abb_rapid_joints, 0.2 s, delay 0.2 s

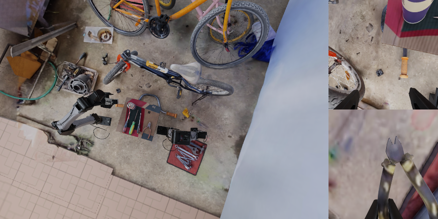R joints -85 94 31 -12 -1 -6, 30 -591 74, 5 -24 -97, -98 -18 0, 16. L joints -40 66 78 -72 4 44, 194 155 374, 32 -36 -88, -95 -13 -29, 72. Camera 99 -269 1445, 8 1 -100, 17 -99 1
T_ROB_R: MoveAbsJ [-85.2,94.4,31.4,-12.2,-0.9,-6.1], vmax, fine, tool0;
T_ROB_R: g_MoveTo 15.5;
T_ROB_L: MoveAbsJ [-40.3,66.2,77.8,-72.4,4.5,44.5], vmax, fine, tool0;
T_ROB_L: g_MoveTo 71.9;

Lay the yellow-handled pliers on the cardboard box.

T_ROB_R: MoveAbsJ [-85.7,94.2,31.9,-13.1,-1.5,-6.9], vmax, fine, tool0;
T_ROB_R: g_MoveTo 0.0;
T_ROB_L: g_MoveTo 72.9;
